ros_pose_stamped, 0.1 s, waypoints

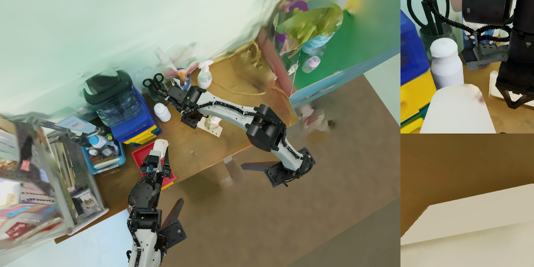R 377 -55 15, -4 4 -100, 50 -86 -5, 60. L 305 116 161, 77 -57 -28, -60 -80 -3, 41. Camera 189 23 928, 13 -7 -99, -48 -88 0
right_pose: {position: {x: 0.3768, y: -0.0555, z: 0.0151}, orientation: {x: -0.965, y: -0.261, z: 0.015, w: 0.023}}
right_gripper: {position: 0.0604}
left_pose: {position: {x: 0.3052, y: 0.1162, z: 0.1608}, orientation: {x: 0.754, y: -0.264, z: 0.574, w: 0.179}}
left_gripper: {position: 0.0407}

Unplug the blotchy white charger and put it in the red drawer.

right_pose: {position: {x: 0.3742, y: -0.0580, z: 0.0121}, orientation: {x: -0.963, y: -0.269, z: 0.025, w: 0.022}}
right_gripper: {position: 0.0194}
left_pose: {position: {x: 0.3060, y: 0.1619, z: 0.1171}, orientation: {x: 0.762, y: -0.398, z: 0.455, w: 0.233}}
left_gripper: {position: 0.0000}
